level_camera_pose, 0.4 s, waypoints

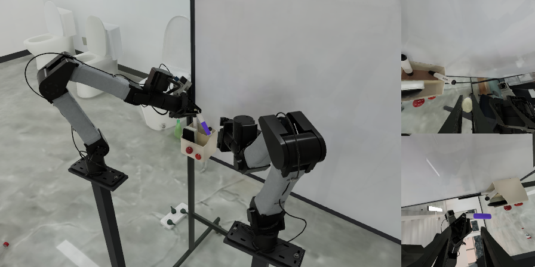R 77 580 913, -29 12 95, -10 98 -16, 52. L -9 577 1008, 86 45 26, 51 -68 -53, 16. Camera 1695, 0 56 83, 100 -1 0
R519645478471512595490598484052 L498644502586545526551432447016

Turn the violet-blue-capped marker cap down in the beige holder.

L499645503580550533553464423000
